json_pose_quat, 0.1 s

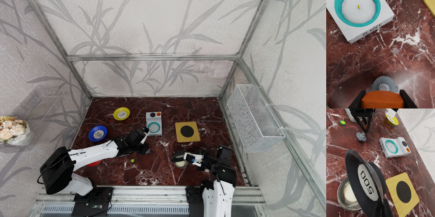R 167 -221 175, 57 64 -51, 81 -31 51, 3. L 252 39 79, 38 -33 -86, -49 -86 12, 44. Camera -107 -85 905, 63 1 -78, 1 -100 -1
{"right": {"position": [0.167, -0.221, 0.175], "rotation": [0.053, -0.641, -0.587, -0.491], "gripper": 0.003}, "left": {"position": [0.252, 0.039, 0.079], "rotation": [0.119, 0.937, -0.231, 0.234], "gripper": 0.044}}

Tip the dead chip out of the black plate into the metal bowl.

{"right": {"position": [0.145, -0.226, 0.166], "rotation": [0.091, -0.701, -0.549, -0.447], "gripper": 0.000}, "left": {"position": [0.248, 0.043, 0.081], "rotation": [0.100, 0.888, -0.342, 0.291], "gripper": 0.000}}
